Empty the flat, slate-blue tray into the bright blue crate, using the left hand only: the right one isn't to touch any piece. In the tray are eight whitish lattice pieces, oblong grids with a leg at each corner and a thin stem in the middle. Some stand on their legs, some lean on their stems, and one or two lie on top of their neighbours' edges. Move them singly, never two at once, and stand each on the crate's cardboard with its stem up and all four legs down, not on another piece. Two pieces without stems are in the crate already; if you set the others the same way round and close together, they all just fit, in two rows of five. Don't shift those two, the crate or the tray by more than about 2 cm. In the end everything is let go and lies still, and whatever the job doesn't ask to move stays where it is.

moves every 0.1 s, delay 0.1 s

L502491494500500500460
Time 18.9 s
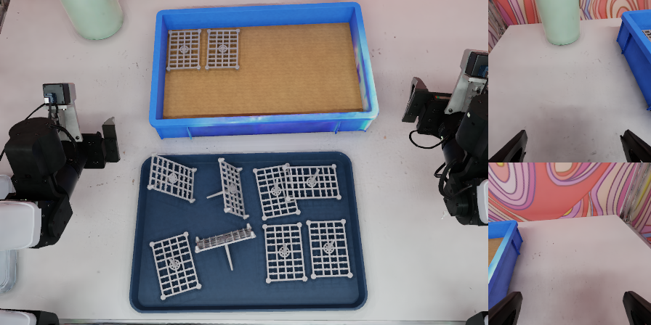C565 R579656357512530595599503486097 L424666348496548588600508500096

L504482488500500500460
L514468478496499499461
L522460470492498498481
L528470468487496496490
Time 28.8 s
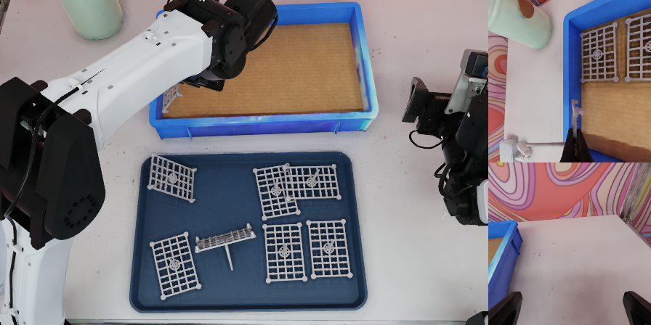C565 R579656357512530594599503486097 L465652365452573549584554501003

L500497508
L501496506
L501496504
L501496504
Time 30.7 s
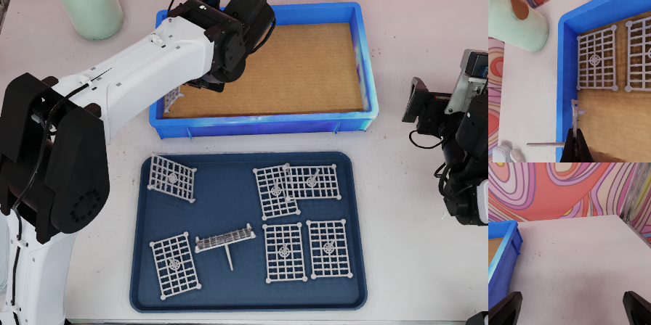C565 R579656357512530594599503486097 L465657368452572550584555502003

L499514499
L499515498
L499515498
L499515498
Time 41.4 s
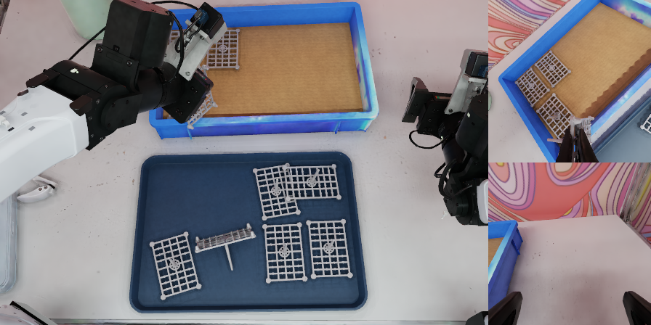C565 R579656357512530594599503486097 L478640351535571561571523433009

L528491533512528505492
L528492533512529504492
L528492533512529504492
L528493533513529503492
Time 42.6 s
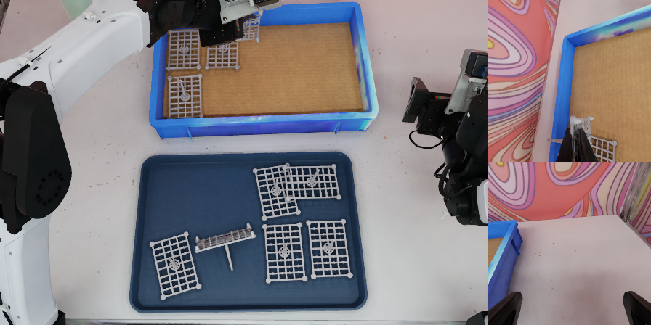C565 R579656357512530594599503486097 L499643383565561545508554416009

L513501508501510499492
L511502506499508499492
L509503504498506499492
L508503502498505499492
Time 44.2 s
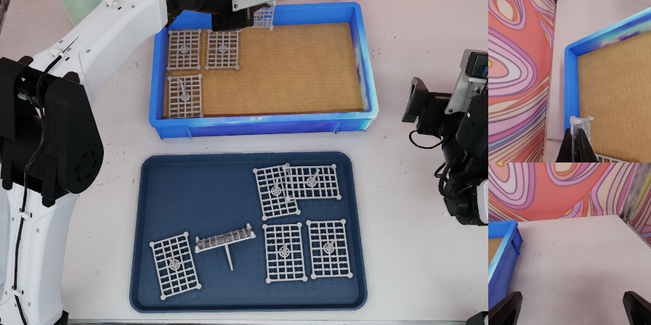C565 R579656357512530594599503486097 L505644390570559540499557418009

L500501498
hold
hold
hold
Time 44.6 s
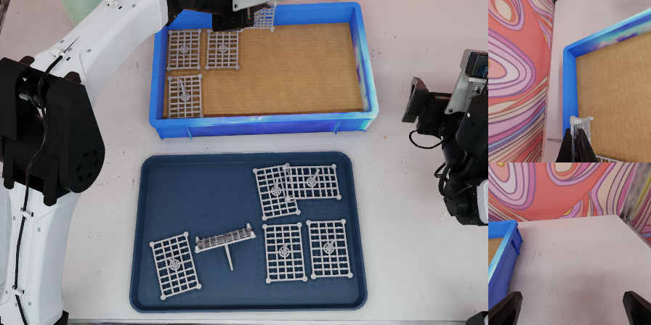C565 R579656357512530594599503486097 L505644390570560539499555417009

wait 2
L502509500500500499492
L504517500500501498492
L504517500
L503520500499500498492
L503519501500500497492
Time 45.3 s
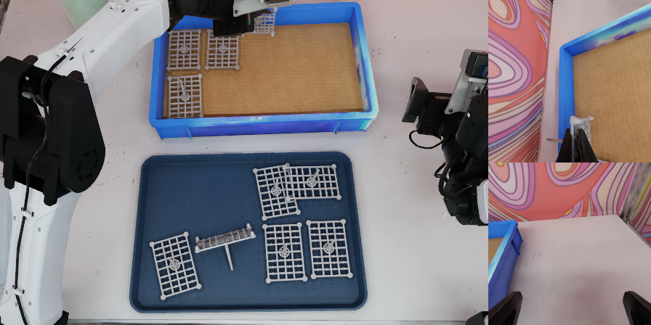C565 R579656357512530594599503486097 L505648389571560538499555416008

L502520501500500497492
L502515501
L502512502
L502510501
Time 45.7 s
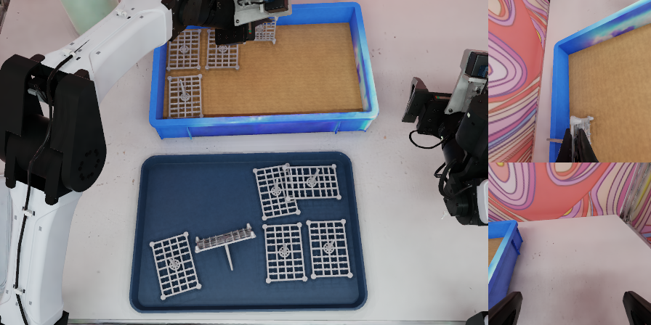C565 R579656357512530594599503486097 L506652389572559537499555416008

L501513501
L501515500
L501515500
L501515500
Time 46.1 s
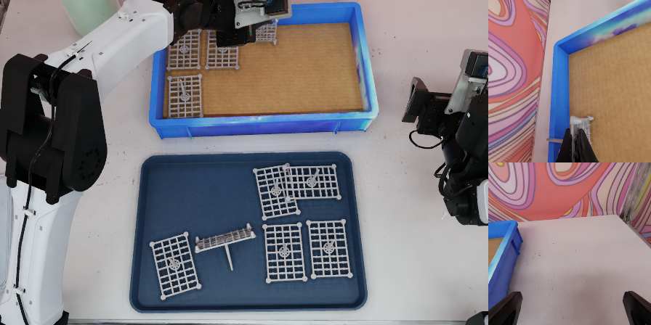C565 R579656357512530594599503486097 L506654390572558538499555417008

L500513500
L500512499
L499512499
L499512498
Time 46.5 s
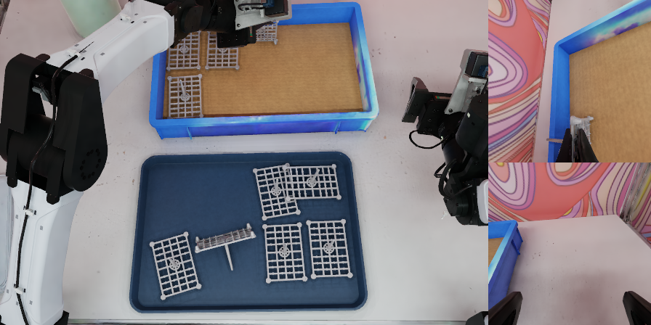C565 R579656357512530594599503486097 L506654390573557539500557418008

L499512498
L499512498
L499512498
L498512497497500500492
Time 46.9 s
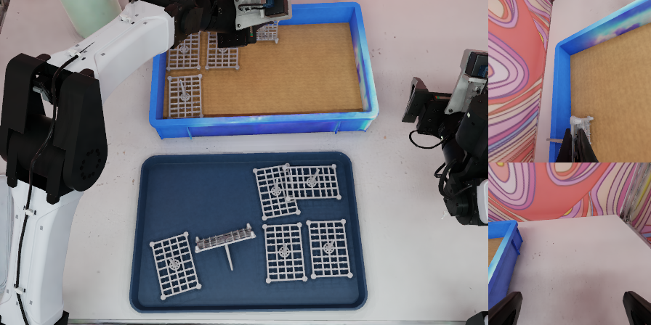C565 R579656357512530594599503486097 L506654390573556539500558418008

L498512497496500501492
L498512496496500501492
L499512495496500501492
L498512496496500501492
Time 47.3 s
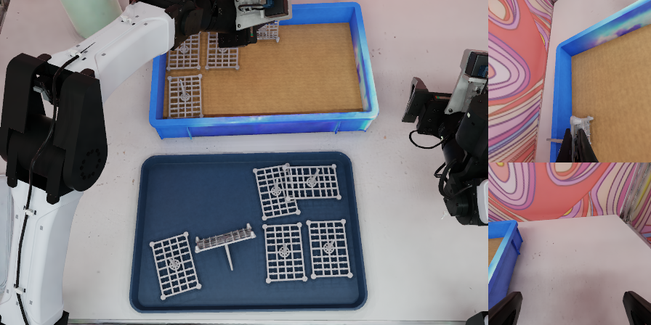C565 R579656357512530594599503486097 L507654391574555540500558419008

L498512496496500502492
L497512496496499502492
L498512496496499502492
L496507494496500501492
L495504491496501500492
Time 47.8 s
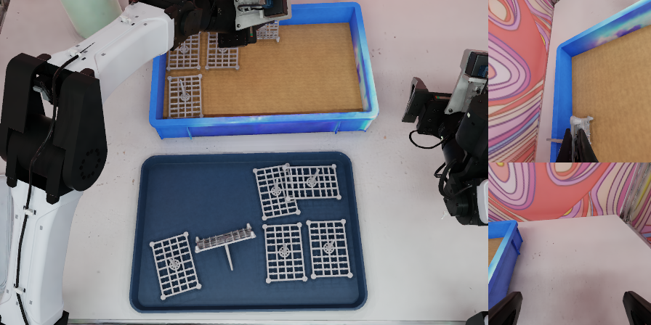C565 R579656357512530594599503486097 L507654391574554539501558419008

L495504491496501500492
L496504491496501501492
L497504491495500501514
L497504492495500502500
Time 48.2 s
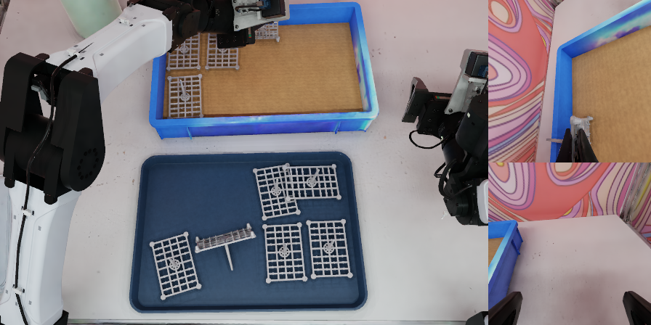C565 R579656357512530594599503486097 L506654390576552539501559419009

L497504492496500502500
L500486502503500500490
L502474508508500498490
L502473509509500498494
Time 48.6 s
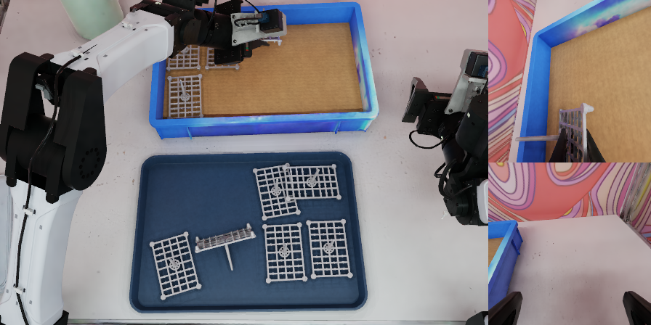C565 R579656357512530594599503486097 L505662386573560532499548412017

L502475507507500498500
L502476507507500498500
L502476507507500498500
L501481504506500498511
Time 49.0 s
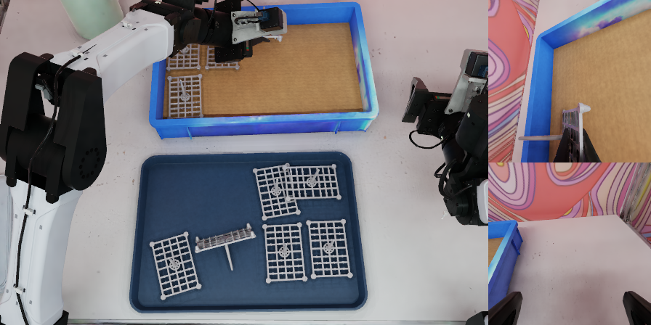C565 R579656357512530594599503486097 L505662386573559533499550413012

L501487501505500499511
L501499497504500499512
L500512493501500500507
L499523489
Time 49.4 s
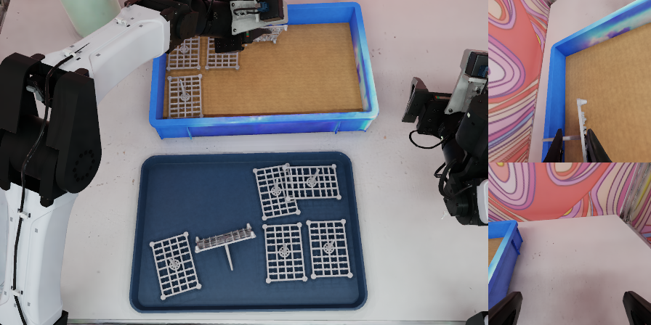C565 R579656357512530594599503486097 L505655387575555537500556417026

L500525488
L501522487
L503518486
L503515486
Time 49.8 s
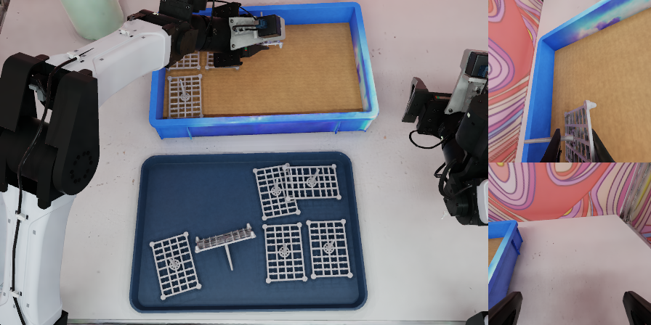C565 R579656357512530594599503486097 L504662384574556536500554416028

L503515486
L502514485
L502513484
L499502482
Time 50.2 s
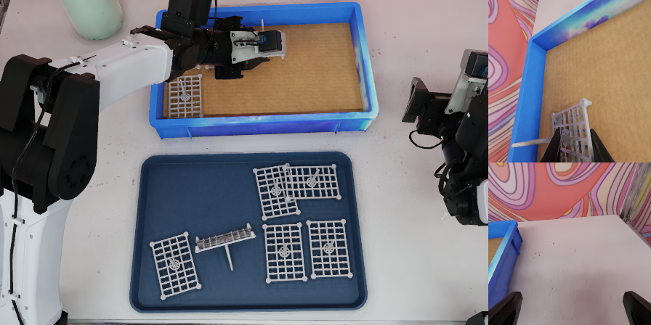C565 R579656357512530594599503486097 L505665380575556536499555417028

L497490482
L499482474496499502500
L503480466493498505500
L505490464490498506500
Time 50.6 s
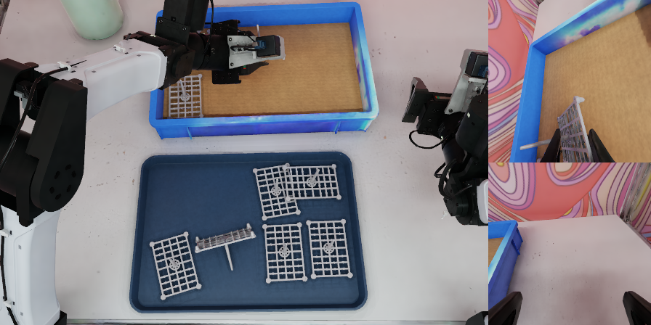C565 R579656357512530594599503486097 L504660375574555537499556417028

L507502457484497509500
L506513453480496512500
L503520454479495513500
L504518452478494514500
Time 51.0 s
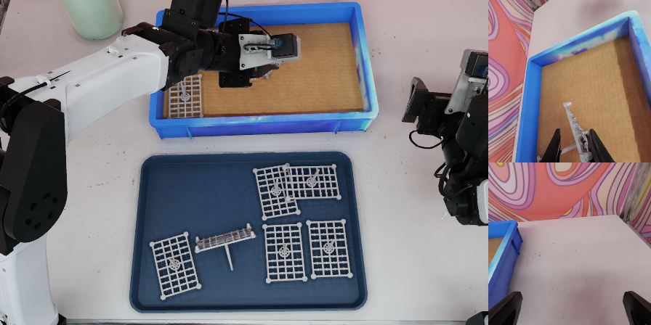C565 R579656357512530594599503486097 L508652365571562534497551414028

L505514452478494514500
L503513460480494513500
L505509460481494513500
L505508458480493513500
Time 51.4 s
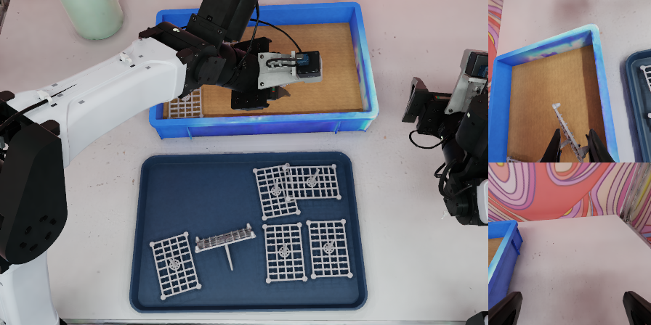C565 R579656357512530594599503486097 L512653352562574525494536407028

L502509462482494512500
L504509459482494512500
L504511457481494513500
L504511460482494513500
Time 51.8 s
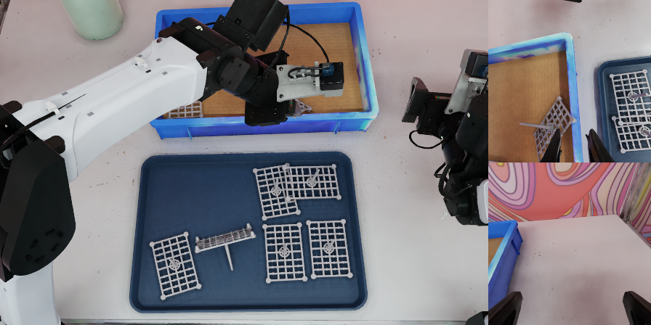C565 R579656357512530594599503486097 L516652341555582516494523403028

L506515459482495512500
L504522461482495512500
L502529464483495513500
L499529474486495511500
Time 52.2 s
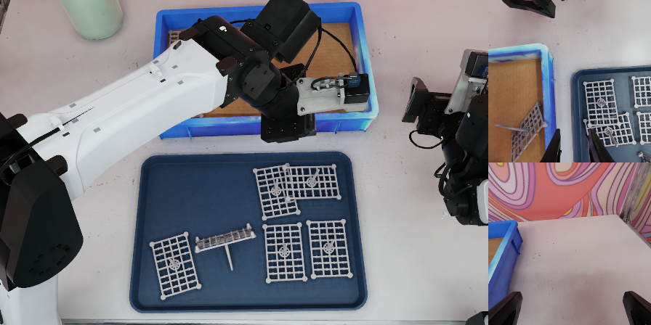C565 R579656357512530594599503486097 L520648330549587509495513401028

L499533479488496510500
L498535483490496509500
L499536484490497509500
L500537484491498509500
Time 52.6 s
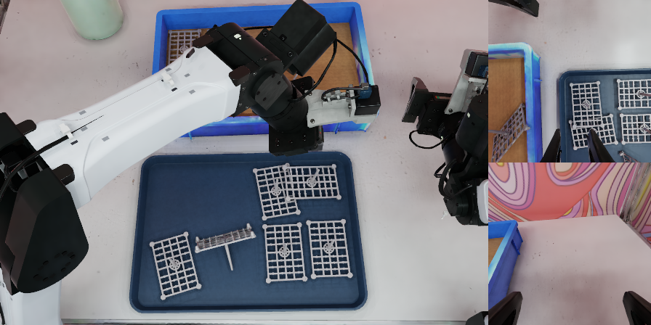C565 R579656357512530594599503486097 L522649325546588505497507400028

L498538485491498509500
L496538488492498508500
L496538490493498508500
L496539490493499508500
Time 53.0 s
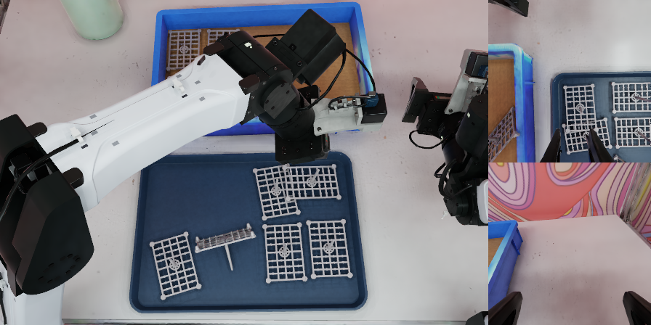C565 R579656357512530594599503486097 L523651323545589503498505400028

L497538491494499507500
L496536492494499507500
L495534493494499507500
L495531494494499507500
